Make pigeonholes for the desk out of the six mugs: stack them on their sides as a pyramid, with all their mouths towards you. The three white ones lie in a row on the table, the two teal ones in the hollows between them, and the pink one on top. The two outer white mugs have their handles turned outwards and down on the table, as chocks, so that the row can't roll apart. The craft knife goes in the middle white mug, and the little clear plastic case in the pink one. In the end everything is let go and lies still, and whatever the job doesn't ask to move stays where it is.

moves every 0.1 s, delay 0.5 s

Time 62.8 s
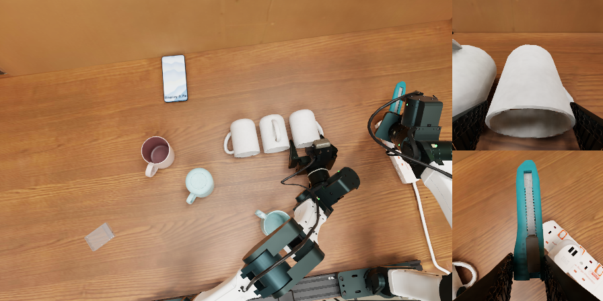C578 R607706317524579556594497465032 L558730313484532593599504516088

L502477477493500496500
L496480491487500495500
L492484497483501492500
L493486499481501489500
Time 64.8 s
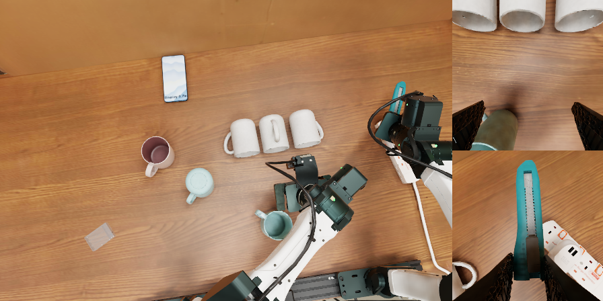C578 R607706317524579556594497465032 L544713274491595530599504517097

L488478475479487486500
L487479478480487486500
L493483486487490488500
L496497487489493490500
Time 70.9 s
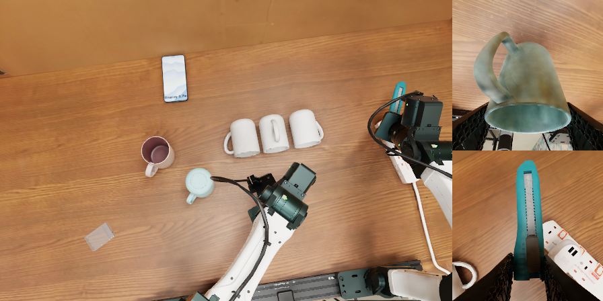C578 R607706317524579556594497465032 L531713257512599496592491537077

L485469529529501508490
L485469529529500508490
L484469529529499509490
L484470529528498509490
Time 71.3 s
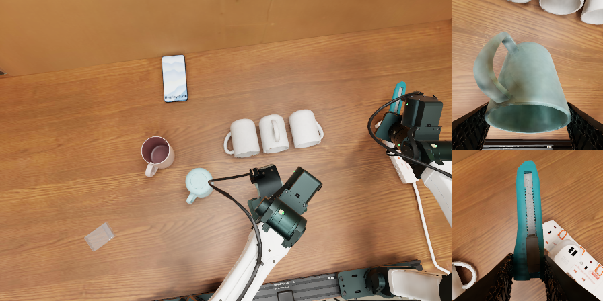C578 R607706317524579556594497465032 L529705268509596526595484528077

L483475530528496510490
L483479531528495511490
L484484532527495511490
L485487533526494511490
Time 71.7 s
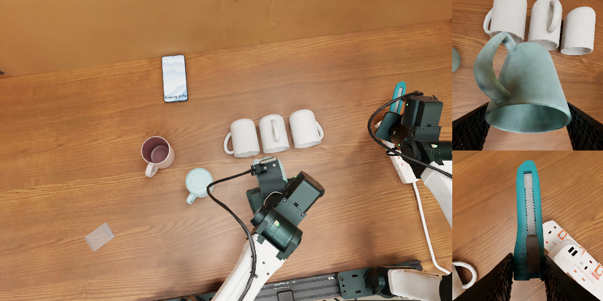C578 R607706317524579556594497465032 L528699278506586550596481522077

L492496533525496511490
L497507532522496511490
L495511521514497512490
L494513516510497511490
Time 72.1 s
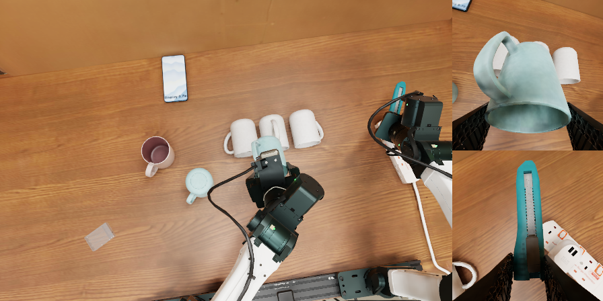C578 R607706317524579556594497465032 L527696287502571570596479519077

L495509515510497508490
L496509515510497507490
L494510510506497507490
L490507506504496507490
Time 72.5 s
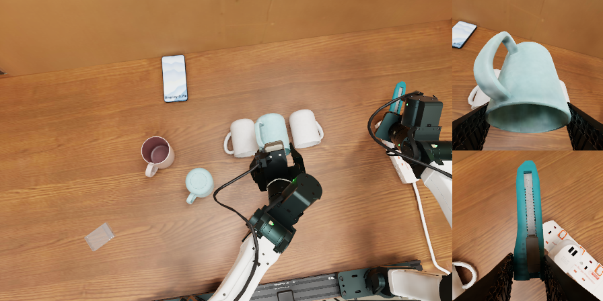C578 R607706317524579556594497465032 L529697300498548588597478514077

L487502504503495505490
L486501503503495504490
L486503503502495504490
L485504504502495504490
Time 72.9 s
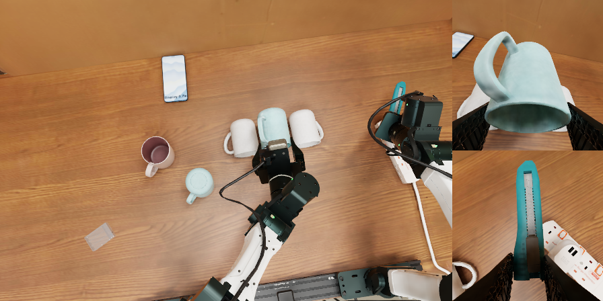C578 R607706317524579556594497465032 L531702304497539592598481511077

L484505504501494504490
L484505504501494504490
L486500504502495503490
L487496504502495502490
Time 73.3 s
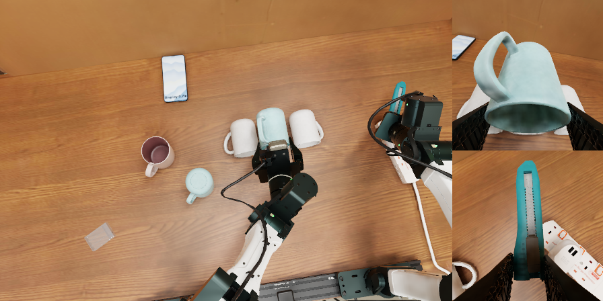C578 R607706317524579556594497465032 L530703304495537593598483512077

L488494503502496501490
L489493503502496501490
L490494503502496501490
L490493503503496501490
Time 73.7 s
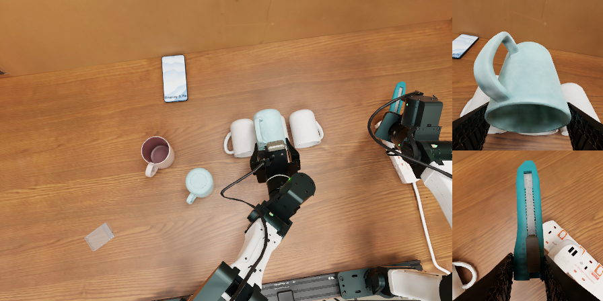C578 R607706317524579556594497465032 L529706305493538592598486513077

L491493503502496501490
L494495502502497501490
L497495501
L499496500
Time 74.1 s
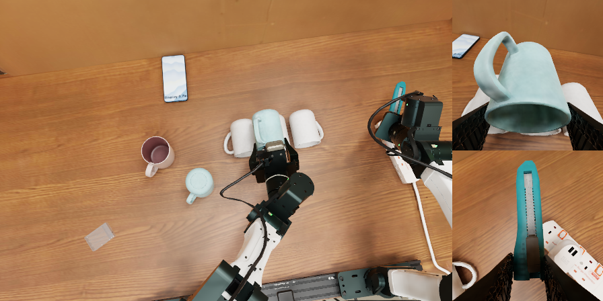C578 R607706317524579556594497465032 L528707305492538592598487514077

L501496500
L501497500
L501497500
L501497500
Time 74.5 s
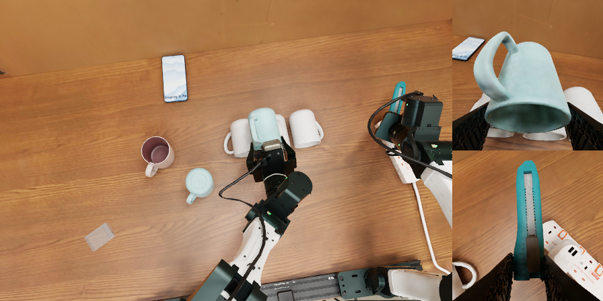C578 R607706317524579556594497465032 L525706306489536592598488517077

L501497500
L501497500
L501498500
L501498500
L501498500
L501498500
hold
L501498500
hold
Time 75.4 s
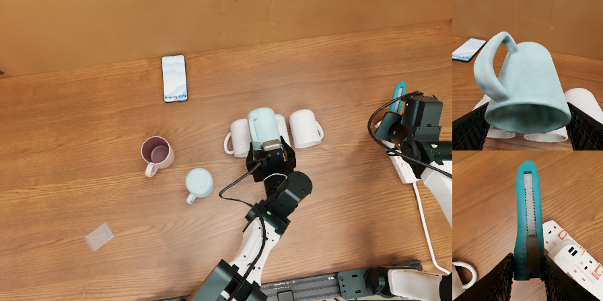C578 R607706317524579556594497465032 L525706306488536593598488517077

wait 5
L501507500500501500490
L501513500501502499490
L501516499
L500525497497502502490
L500529498496501503490
L500531498496501504490
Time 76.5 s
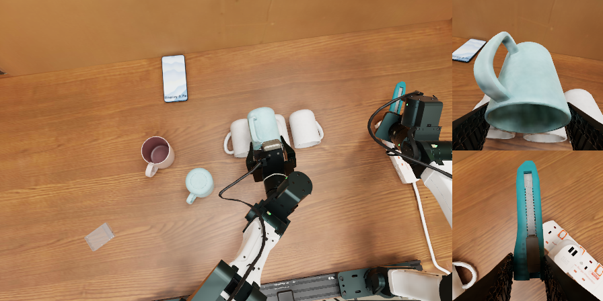C578 R607706317524579556594497465032 L525705306488535593598487517077

L499532497495501504490
L499528497495501504490
L499527497496501503490
L499527498496501503490
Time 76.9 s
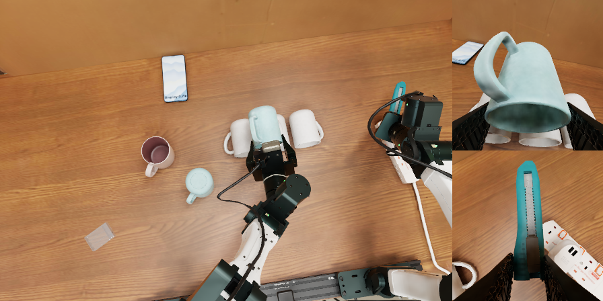C578 R607706317524579556594497465032 L526704306490531595597483516077

L498528497496501504490
L498526497495501504490
L499523498495501504490
L499521498496501503490
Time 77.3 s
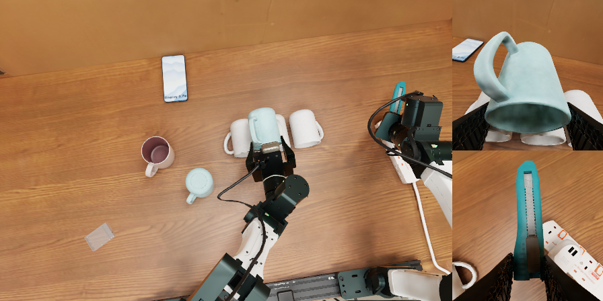C578 R607706317524579556594497465032 L526707306490531594597484516077

L499521498496501503490
L499521498496501503490
L499518498496500503490
L499510499
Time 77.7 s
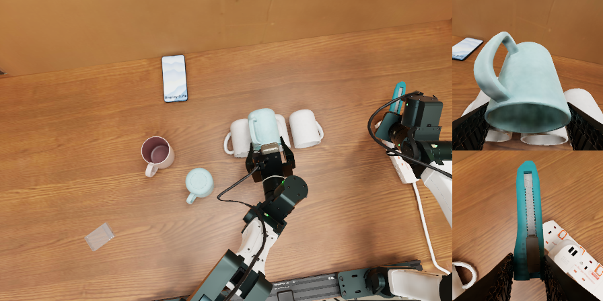C578 R607706317524579556594497465032 L526708306490531595597484516077

L500503500
hold
hold
R494500494499499500490 L500501500500500500517
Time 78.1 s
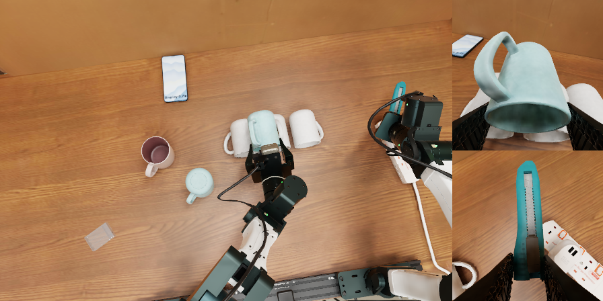C578 R607706317524579556594497465032 L526713305490534594598487516077

R487501488 L500500500500500500518
R481502479498498501490 L500500500500500500515
R475504473497498501490
R472504469497498501490 L500501497
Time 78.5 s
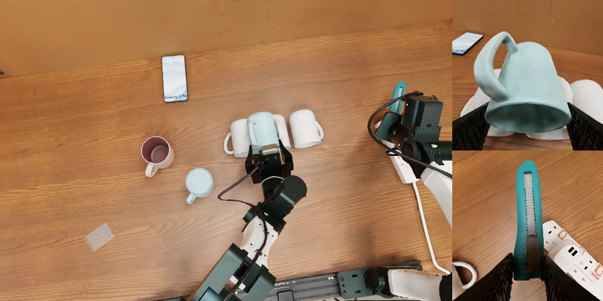C578 R607706317524579556594497465032 L525714305490534593598487516077

R471505466498498501490 L501502495499500500500
R480504474 L501502494
R481505473499499501490 L502499488
R479507470499499501490 L504495483
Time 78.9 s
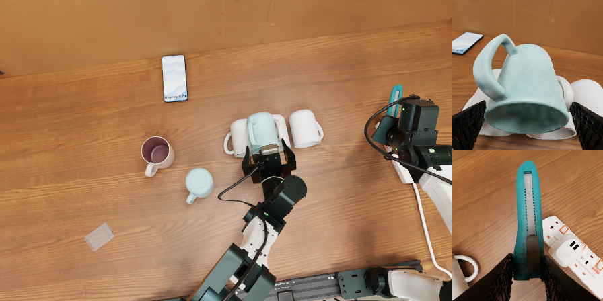C578 R603706313522580556594497467032 L525714305490534593598487516093

R481508473 L505492484
R481508472499499502490 L506481477502499497500
R481510468499499501490 L504473470503498496500
R483509471 L503474473504498496500
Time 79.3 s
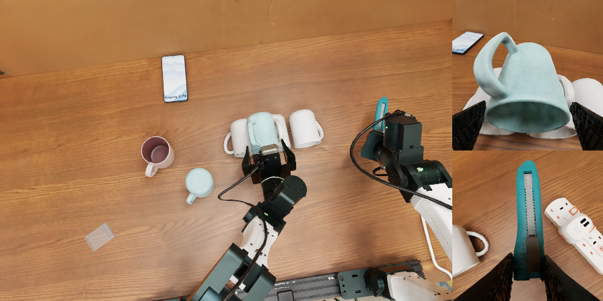C578 R596707305519581556596497471032 L525715305489535593598488516093

R484509472499499501490 L499472472503499496500
R483511471500499501490 L492476467500501498500
R485512472 L492476469
R484513471501499501490 L483476479499505497505
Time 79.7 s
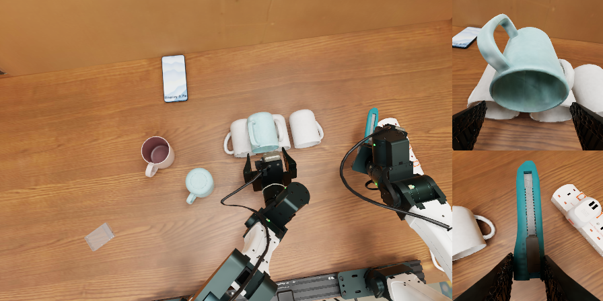C578 R588708295516581557597499475032 L527716297489539591599493515093

R483514470501499502490 L471482486494509500505
R485513473501499502490 L472486491493511501500
R484513476502499502490 L472486496493514501500
R482516476503498502490 L472491496491519502500
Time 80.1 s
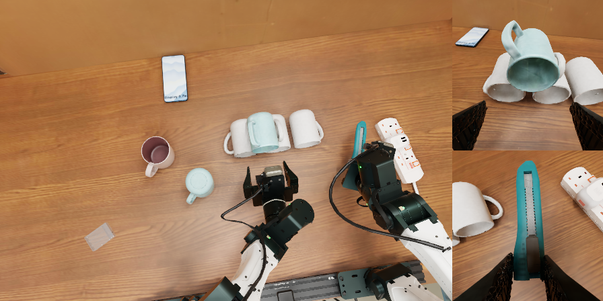C578 R581710287512581558598500480032 L525710288491540591599493512093

R484516478503498502490 L475493496492518502500
R483516479502498502490 L479489496494522502500
R479517480503497503490 L478487496495525503500
R481516483502497503490 L481487495497523503500
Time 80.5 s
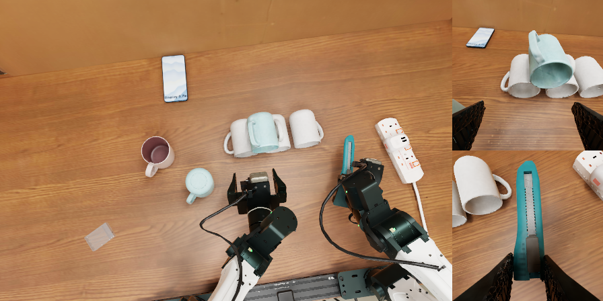C578 R575714278507580560599503484032 L515706284496546588600495507097

R478517484501496504490 L482486493499526503500
R473517485502495505490 L481488491498529504500
R478517487500495503490 L487487493500525503500
R478519486499494502490 L491483493503528502500
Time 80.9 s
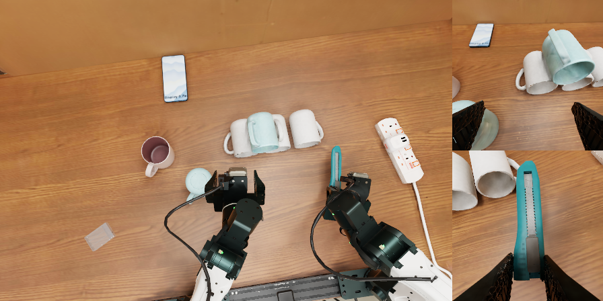C578 R568718272501578562599506491032 L503705284504555584600498497097

R472519488499493504490 L487479493505529502500
R477517488498494503490 L489477497507525501500
R479521488496493502490 L491474496511528500500
R475522488496491503490 L490476493511529499500
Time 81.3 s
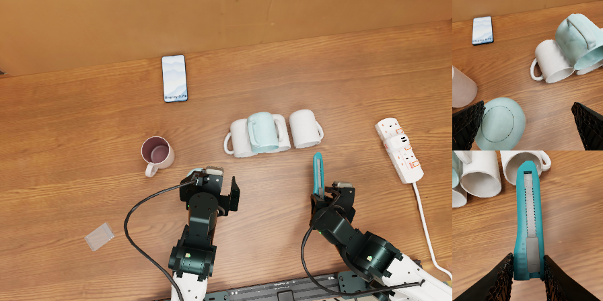C578 R557721267489575565599514501032 L490706280516564575598501479097

R480521488496492501490 L492479495510525499500
R487521494495493499490 L498484497512525497500
R490518503496494499490 L499489498513524496500
R492516505497495498490 L499493498512520496500
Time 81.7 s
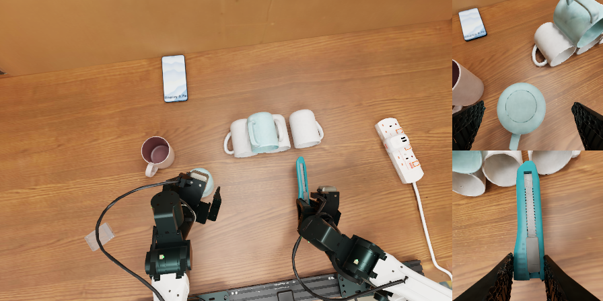C578 R548724265480573565598520508032 L483706276530566569592500461097

R496512506497496497490 L504493503512515498500
R497507507498497498490 L507491508511511499500
R495503508 L506493509508507499500
R493501509 L506497507505504498500
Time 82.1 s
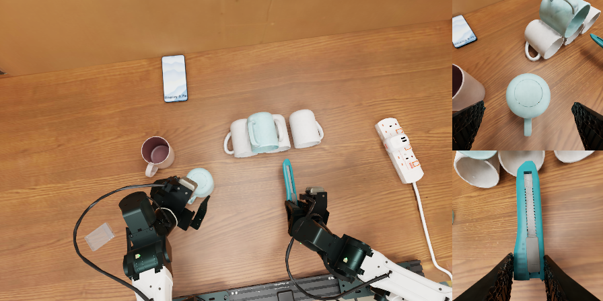C578 R541728264472573562596524515032 L477707272545564563583497444097

R493500509 L506498506504503498500
R494500509 L507500504503503498500
R494501509 L509503502502502498500
R494500508 L509503500501502497500
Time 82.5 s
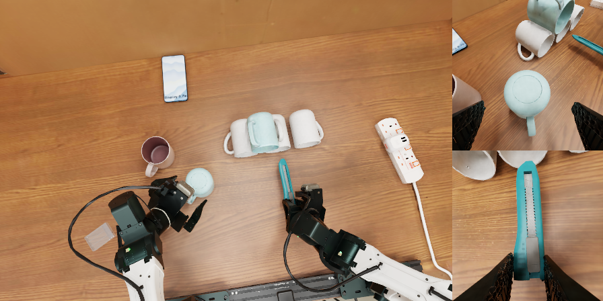C578 R541731265473575560596522516032 L477708272551560562577500436097

R494500506 L509502498500502497500
R494499504 L508501498499502497500
R495500503 L508500498500502497500
R495500504 L507499499500502497500
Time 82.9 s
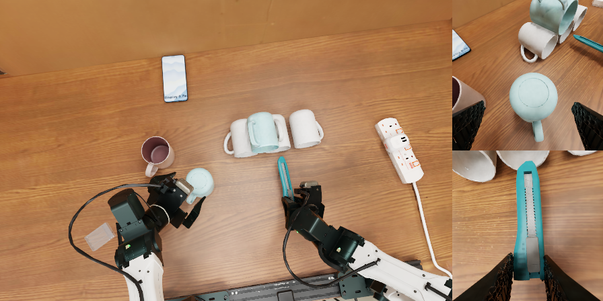C578 R541732268472575560596522517032 L477709274551558564576504436097

R495500504 L507499498500502497500
R496500503 L507499499500501497500
R498500501 L506499499
L503498499
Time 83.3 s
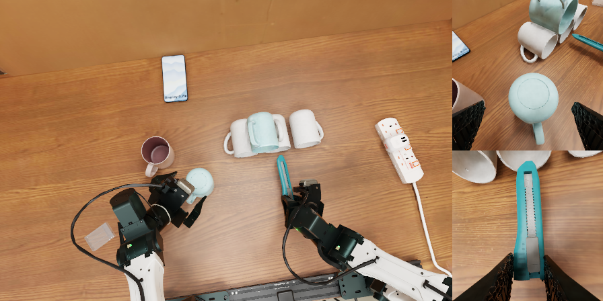C578 R540732268472575560596522517032 L477710274551558563576504435097

L501498500
L500498500
hold
hold
